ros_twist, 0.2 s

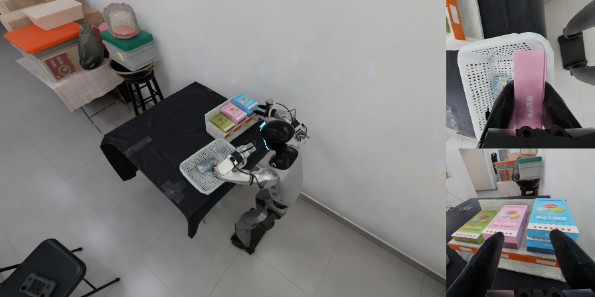R 340 -352 213, 98 8 -16, 7 -100 -7, 56. L 223 24 173, 29 -33 -90, -90 23 -38, 22. Camera -151 657 1172, 38 -50 -78, -79 -61 0

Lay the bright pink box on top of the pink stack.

right_twist: {linear: {x: -0.010, y: 0.138, z: 0.055}, angular: {x: 0.38, y: 0.01, z: 0.92}}
right_gripper: {position: 0.057}
left_twist: {linear: {x: 0.124, y: -0.052, z: 0.083}, angular: {x: 0.00, y: -1.29, z: -0.52}}
left_gripper: {position: 0.017}
